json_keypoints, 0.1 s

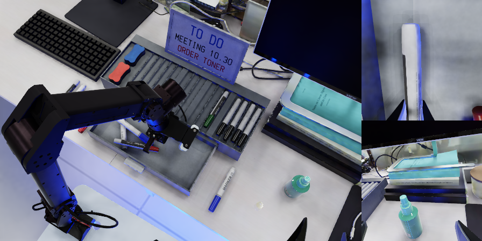R 241 -256 164, 98 19 -8, 18 -97 -17, 88. L 328 188 27, 17 -9 -98, -98 1 -18, 14. Camera 25 -26 867, 38 21 -90, 48 -88 0
{"right": {"points": [123.3, -278.8, 173.5, 231.1, -203.5, 173.7, 250.3, -307.7, 155.2]}, "left": {"points": [306.8, 198.7, 144.6, 311.0, 187.9, 24.0, 344.3, 187.4, 29.9]}}

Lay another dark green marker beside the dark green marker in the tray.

{"right": {"points": [123.3, -278.8, 173.4, 231.1, -203.5, 173.8, 250.3, -307.7, 155.3]}, "left": {"points": [306.8, 198.7, 165.0, 315.7, 188.7, 45.1, 338.8, 188.5, 49.2]}}
